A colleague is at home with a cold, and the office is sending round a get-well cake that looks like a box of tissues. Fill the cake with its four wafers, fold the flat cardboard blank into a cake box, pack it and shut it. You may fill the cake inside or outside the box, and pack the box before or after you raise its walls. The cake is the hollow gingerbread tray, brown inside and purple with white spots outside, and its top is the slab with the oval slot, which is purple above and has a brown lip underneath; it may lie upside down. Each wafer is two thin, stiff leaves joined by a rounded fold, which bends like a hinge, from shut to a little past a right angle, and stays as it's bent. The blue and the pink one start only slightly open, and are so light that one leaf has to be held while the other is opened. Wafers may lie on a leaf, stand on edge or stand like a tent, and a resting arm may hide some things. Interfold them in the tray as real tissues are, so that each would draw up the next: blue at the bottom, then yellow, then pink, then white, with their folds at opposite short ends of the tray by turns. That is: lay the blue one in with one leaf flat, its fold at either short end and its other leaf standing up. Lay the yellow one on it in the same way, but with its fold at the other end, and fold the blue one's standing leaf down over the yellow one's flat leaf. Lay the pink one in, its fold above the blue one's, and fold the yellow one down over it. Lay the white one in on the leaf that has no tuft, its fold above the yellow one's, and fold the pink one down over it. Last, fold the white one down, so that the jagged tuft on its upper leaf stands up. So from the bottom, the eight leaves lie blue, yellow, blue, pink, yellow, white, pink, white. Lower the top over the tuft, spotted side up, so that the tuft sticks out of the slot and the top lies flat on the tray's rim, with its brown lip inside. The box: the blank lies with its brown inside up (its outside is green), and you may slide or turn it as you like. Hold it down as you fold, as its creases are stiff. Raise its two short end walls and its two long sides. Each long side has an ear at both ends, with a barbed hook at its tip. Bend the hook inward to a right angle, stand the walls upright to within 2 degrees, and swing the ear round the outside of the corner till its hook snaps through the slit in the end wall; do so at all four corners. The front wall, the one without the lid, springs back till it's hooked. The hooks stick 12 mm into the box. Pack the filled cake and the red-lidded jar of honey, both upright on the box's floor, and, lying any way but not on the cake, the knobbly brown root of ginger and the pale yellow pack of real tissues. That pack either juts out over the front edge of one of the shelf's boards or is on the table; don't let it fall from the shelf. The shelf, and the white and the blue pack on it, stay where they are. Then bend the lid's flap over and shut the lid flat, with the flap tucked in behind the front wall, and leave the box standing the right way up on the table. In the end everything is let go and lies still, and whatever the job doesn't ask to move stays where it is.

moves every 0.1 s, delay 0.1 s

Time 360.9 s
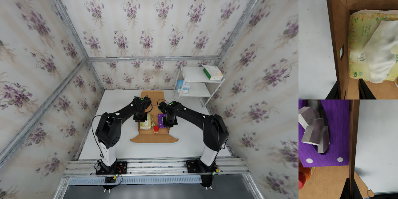C550 R539680332508599494600492498003 L480681342490600500600510499028

R499500498500497500497 L494503507
R499500498500496500497 L495487506
R499500498500496500497 L496471506
R499500498500496500497 L495455510502501495500
R499500498500496500497 L492449512503503490500
R499500498500496500497 L488454513503506484500
R499500499500496500497 L485457517504508480500
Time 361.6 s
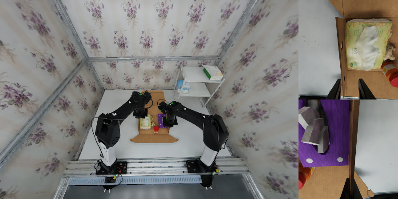C550 R539680332508600494600492498003 L482668345498600503600502496028

R499500498500496500497 L485461521506510477500
R499500499500497500497 L489464524508513475500
R499500499500497500497 L490471527509515475500
R500500499500497500497 L490474531511516474500
R500500499500497500497 L487483537512517474500
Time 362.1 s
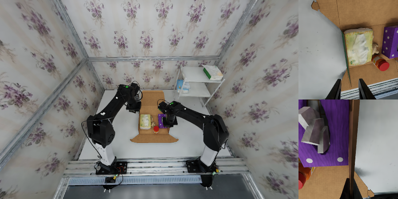C550 R539680332508600494600492498003 L476658352522598505597479487028

R500500499500497500497 L486492543512517473500
R499500499500497500497 L484507545510516475500
R499500499500497500497 L484519545508514477500
R499500499500497500497 L485520541508513479500
R500500499500497500497 L484521538509510479500
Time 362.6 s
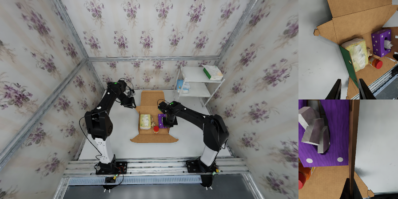C550 R539680332508600494600492498003 L469660364548588503585455472028

R500500499500497500497 L483521536510508480500
L481522532509506482500
L482521529509504484500
L484519525508503486500
L486515522508502487500
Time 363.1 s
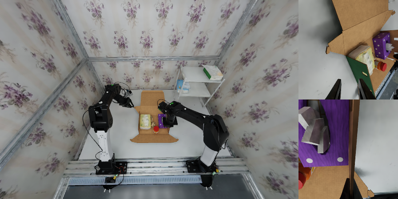C550 R539680332508600494600492498003 L463671373564577500573440466028

L488511520508501489500
L488509517507500491500
L488507516507500492500
L488507515506499492500
L488508515506499493500
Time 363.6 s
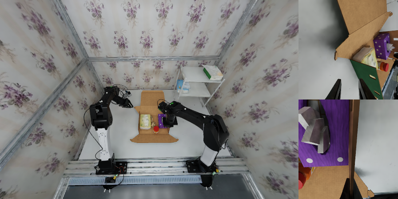C550 R539680332508600494600492498003 L462676376570572500567435463028

L488508513505499493500
L489505513505498494500
L489505513505498494500
L488505512505498494500
L488505512505498495500
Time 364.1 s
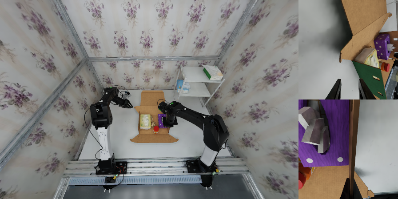C550 R539680332507600494600492498003 L460678377572569500564433462028

L489504511505498495500
L490502511505498496500
L491500510505498496500
L491501510505498496500
L491501510504498496500
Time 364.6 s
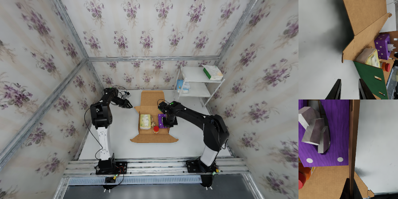C550 R539680332507600494600492498003 L460679378573568500563432462028

L491501510504498496500
L491501510504498496500
L491501508504498496500
L491502508503498496500
L492502507503498497500
L494502507503498498500
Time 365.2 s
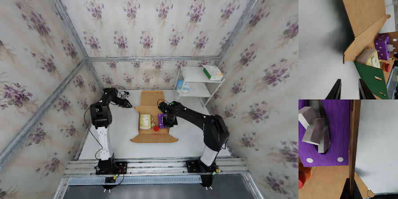C550 R539680332507600494600493499003 L459679378574567501563432462028

L495501506503498498500
L495501506503498498500
L495501505502498498500
L495501504502498498500
L495501504502498498500
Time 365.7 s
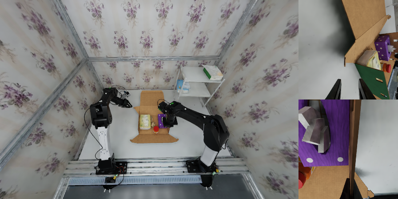C550 R539680332507600494600493500003 L459679379574567502563433461028

L495501504502498498500
L495501504502498498500
L495500504501498498500
L496501503
L496501502
L496501502
L496501502
L496501502
L496501502
L497501502
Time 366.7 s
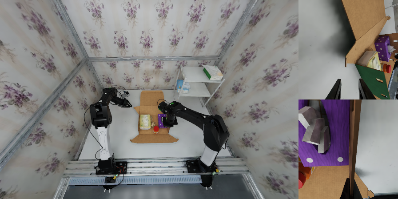C550 R539680332507600494600493500003 L458679380574567503563433461028

L498501501
hold
L501502500
L501502500
L501502500
L501502500
L501502500
L501502500
L501502500
L501502500
L506507502499500501500
L511512505498499503500
L514515504497499503500
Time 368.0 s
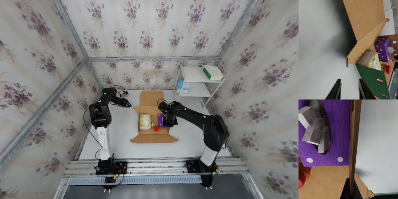C550 R539680332507600494600493500003 L458679381575566505563432461028

L516516503497499503500
L513515501498500503500
L509513501498499503500
L506512501
L506512500
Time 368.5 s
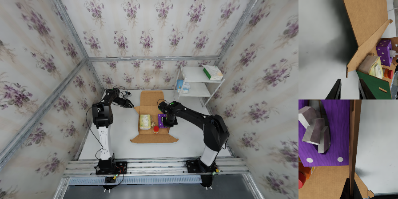C550 R539680332507600494600493500003 L462683382575566504563432463028

L508511500
L507509500
L506507501
L505508500
L504508499
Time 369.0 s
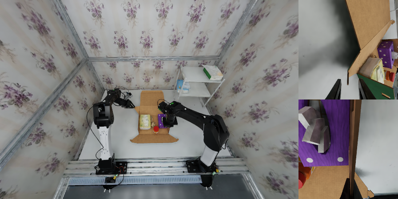C550 R539680332507600494600493500003 L464685382574567505563432464028

L503507499
L502504499
L502504499
L502504499
L501504499
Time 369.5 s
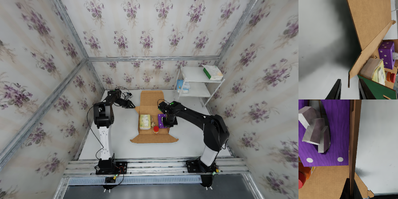C550 R539680332507600494600493500003 L465686382574567505563432464028

L502504498
L502504498
L502504498
L502503498
L502503498
L501503499
L500503499
L499503499
L499503499
L499503499
L499503499
L499503499
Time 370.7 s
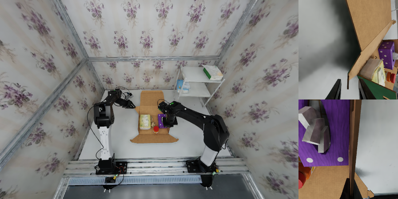C550 R539680332507600494600493500003 L465686382574567504563432464028

L499502499
hold
hold
hold
hold
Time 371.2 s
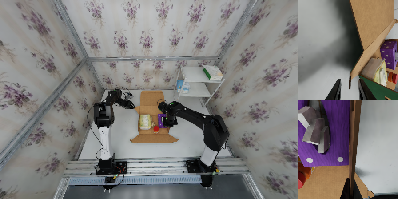C550 R539680332507600494600493500003 L465687382573568504565433464028

L501500500500500500472
L501499500500500500472
L501499500500500500490
hold
hold
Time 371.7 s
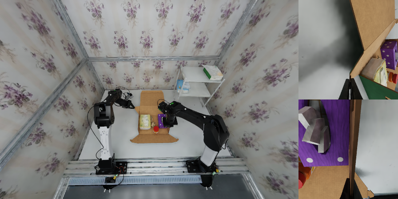C550 R539680332507600494600493500003 L465687382573569504565433464003

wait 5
L500497498504501499498
L500496496508501500498
L501493494512501500498
L501487492515501500498
L502484493518502500498
L502484493518503500498
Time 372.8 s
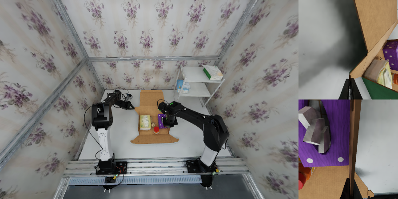C550 R539680332508599495600492502003 L465687380572568512566437460003

L502486493518503500498
L502487493519503500498
L502487492520503500498
L502488492520503500498
L502489491520503500498
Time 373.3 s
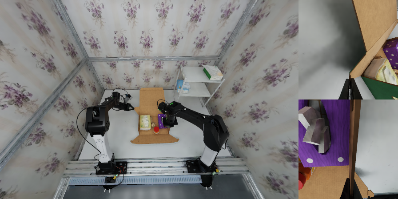C550 R539680332508599494600492502003 L465683377572564527567448447003

L502490491521503499498
L502491490521503499498
L502491490522504500498
L502492489522504500498
L502493489522504500498
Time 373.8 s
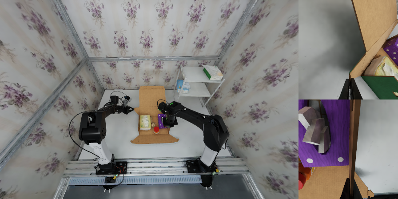C550 R539680332508599494600492502003 L465681374571558540567461437003

L502494488523504500498
L502495488523504500498
L501496487522503500498
L502498487521503500498
L501499487520503500498
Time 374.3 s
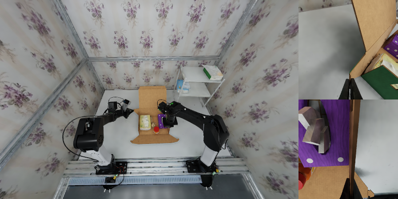C550 R539680332508599494600492501003 L465679369571545554567481428003

L501500488519503500498
L501501488518503500498
L501502487518503501498
L501502487516502501498
L501503488515502501498
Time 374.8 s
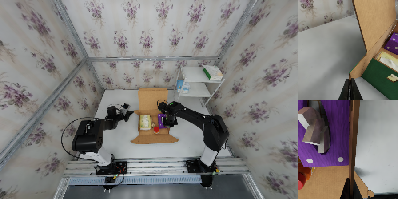C550 R539680332508599494600492501003 L465679366571531563567497425003

L501503491512502501498
L501503494509502501498
L500503495506502501498
L500503496505502501498
L500503496505502501498
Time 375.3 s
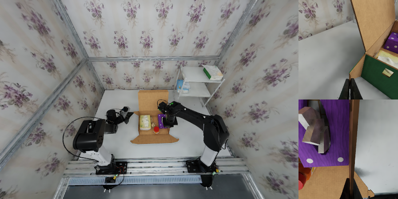C550 R539680332508599494600492501003 L465679364571526565567503426003

L500503497504502501498
L500503497504503502498
L500504497504503502498
L500504497503503502498
L500503497503503502498
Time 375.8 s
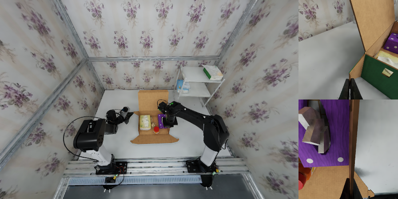C550 R539680332508599494600492501003 L465679364571524566567504426003

L500504497503502502498
L500503497503502502498
L500504497503502502498
L500504497503502502498
L500504497503502502498
L500504497503502502498
L500504497503502502498
L500503497503502502498
L500503497503502503498
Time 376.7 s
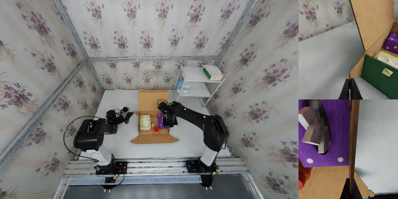C550 R539680332508599494600492501003 L465679364572524566567504426003

L500503497503502503498
R499500500500500500525 L500503497503502503526
R499500500500500500525 L500504497503502503526
R501500500499498499518 L500502498502502502518
R508499497498496496500 L500497500503502501500
R508499497498495496500 L500495501503501500500
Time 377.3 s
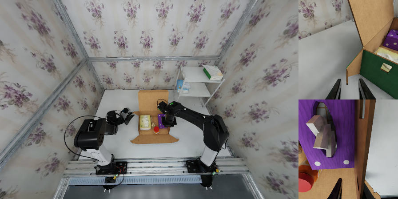C550 R537681333504600496600496496027 L465681363572526565566505425028

R508499497499495496500 L500495501503501500500
R508499497499495496500 L499495502
R508499496498495496500 L499495502
R506485504502494496500 L493491496503501500500
R504472511505494496500 L486488490504501501500
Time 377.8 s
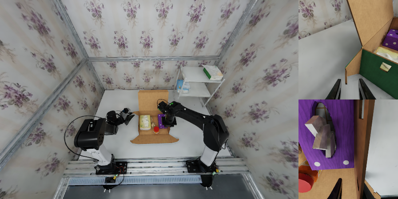C550 R537681333504600496600496495027 L466681362572526564565505424028

R506456514507490500500 L488482485502499504500
R512448513507486502500 L490473486502498508500
R521455510507480504500 L496470488498497512500
R525459510509475506500 L496477490493495516500
R526466508510471506500 L496487494487494518500
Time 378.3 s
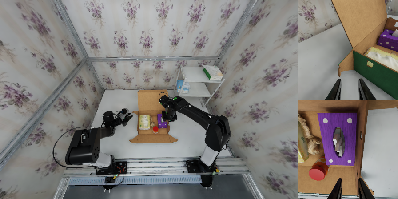C550 R536667341494600506600506503027 L463673356569532565565510425028

R525473510511469505500 L494491496483494520500
R524482510511467503500 L491496498480495521500
R523487511512467502500 L489497497479496521500
R523490512513466501500 L488497497479498521500
R523491512515465501500 L488498496478499521500
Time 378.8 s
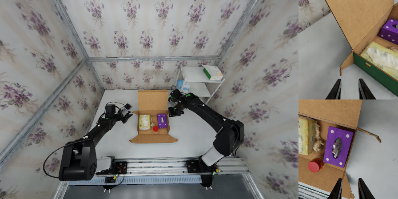C550 R544661349480597516594514530027 L463668357557559557564510424028

R523494514515465500500 L489502497478501520500
R523497514516465499500 L489503497478502520500
R522501514515465498500 L489502497480503517500
R521504513515466497500 L489501497483503516500
R519506511513469496500 L490500496486502513500
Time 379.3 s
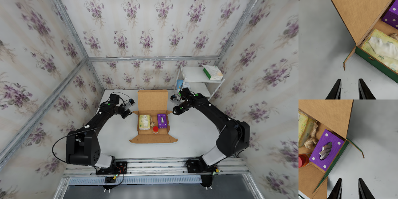C550 R552663357470592524581511558027 L461669359545581537560504420028

R517509508511471495500 L492499497488502511500
R514511504508475495500 L493498498492502508500
R513514502506478495500 L494496499495501507500
R510513498503483495500 L494495499497501505500
R508511496502486495500 L496493501499501504500
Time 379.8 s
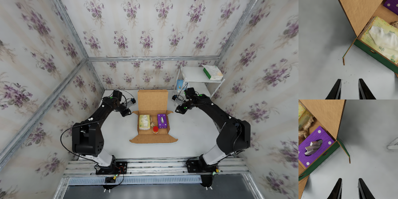C550 R557665362466590527568504573027 L460670358538589526557499418028

R506507494501488496500 L496493503
R505506492500490496500 L496493504
R506506491499492496500 L497492504
R505506490498493496500 L497492505
R506506490498494496500 L497491505
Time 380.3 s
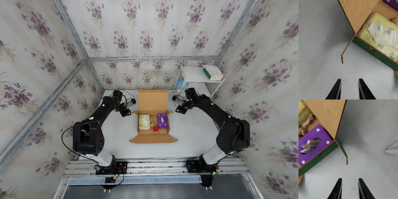C550 R557665363464589528564501577027 L460671357537590523556498417028

R506506490498494496500 L497491505
R506506490498494496500 L497491505
R506506490498494496500 L497491506
R506506490498494496500 L498491506
R506506490498494496500 L498491506
R506506490498494496500 L498491505
R506505490498494495500 L497491505
R505505491498494496500 L497491505
R504503492498496496500 L497491505
R504503493498496497500 L497491506
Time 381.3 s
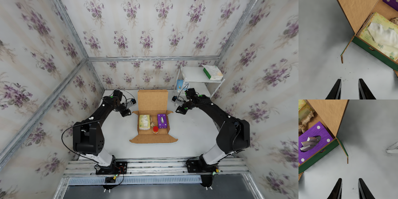C550 R557666362464589527562501579027 L460671357537590523556498417028

R504503493498497497500 L497491506
R504503494498497497500 L498493505
R503503494498497497500 L498495503
R503503494498497497500 L498496503
R503502494498498497500 L498496503
R503502494498498497500 L498496503
R503503494498498497500 L498495503
R503502494498498497500 L498496503
R503502494498498497500 L498496502
R504502494498498497500 L498496502
R503502494498498497500 L498496502
R503502494498498497500 L498496502
R503502494498498497500 L498496502
R499507497498499498500 L499502506
R496512500498500498500 L501508510500501500500
R492517502499501498500 L502513513
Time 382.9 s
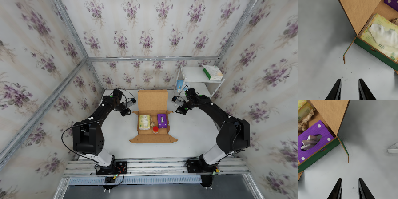C550 R558667362464590526561501579027 L459670358536590524556499417028

R491520505499503498500 L503516515500502500500
R490519506 L505515513
R492517508 L507513512503501499500
R494516509 L508513511504501499500
R494516508 L508515509
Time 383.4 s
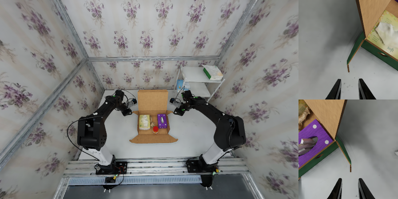C550 R554674363465590525563503578027 L461676362536590523555499416028

R495514507 L506517505
R496511505 L505516503
R498506504 L504511502
R499504503 L503508501
R499503501 L502507499
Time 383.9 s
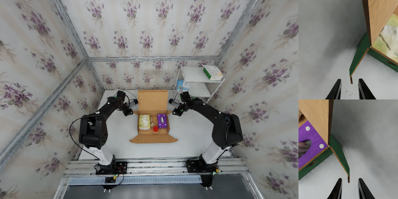C550 R553678365465590526563502577027 L462679364537590524554501416028

R499503500 L501507498
R499503499 L501507498
R499503500 L501507498
R500503500 L501507498
R500503500 L501507498
R500503500 L501507498
R500503500 L501507498
R500503500 L501506498
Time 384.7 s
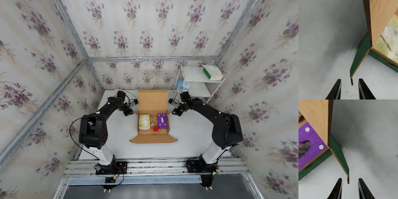C550 R553678365465590526563502577027 L462680364537590524554501416028

R500503500 L501503499
R500502500
hold
hold
hold
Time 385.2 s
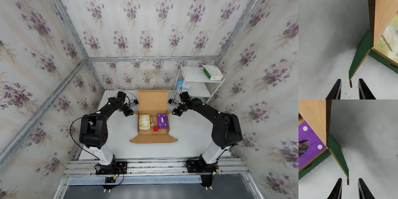C550 R553678365467591526563501577027 L462681364537590524555500416028

R500500499500500500491 L500500499500500500491
R500500499500500500491 L500500499500500500491
R499500499500500500484 L500500499500500500484
R499499500501500501486 L500499500500500500486
R499499500501500501490 L500499500500500500490
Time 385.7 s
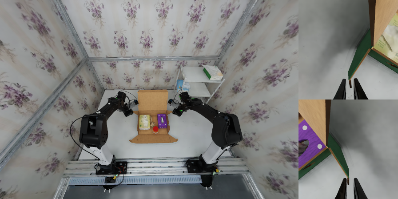C550 R553679365467591526563501578008 L462681364537590523555500416008

hold
hold
R500499498
R500499498
R500499498
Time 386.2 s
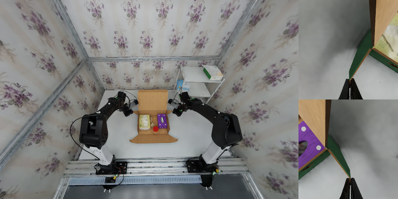C550 R553679365467590527563500578003 L462681364536590524555500416003

R500499497
R500499496499505501497 L501499498500495500498
R499499495499510501497 L501499498500491500498
R499499494500517501497 L501500496500483500498
R499499494500523501498 L502500495501478500498
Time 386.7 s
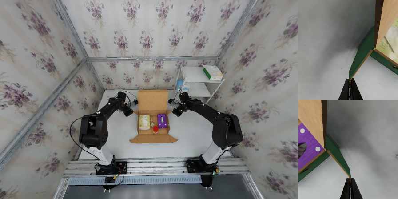C550 R553679365468590530567499574003 L462681364535590526559500419003

R498499493499526501498 L502500494501474499498
R498499494499528501498 L502500495501473499498
R498499494500529501498 L502500497501472499498
R498499494500530502498 L502500498501471499498
R498499494500530502498 L502500497502471499498
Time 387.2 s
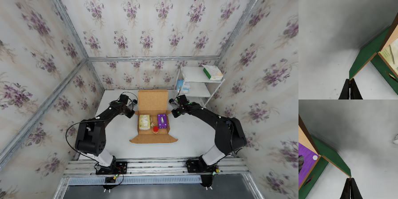C550 R552679363478590539586499550003 L463681362526590535580501440003

R498500494500530502498 L503500496502471499498
R498499494501530502498 L503500496502471499498
R498500493501530502498 L502501497502471499498
R497500493501530503498 L502501496502471499498
R497500493501530503498 L503501495502471499498
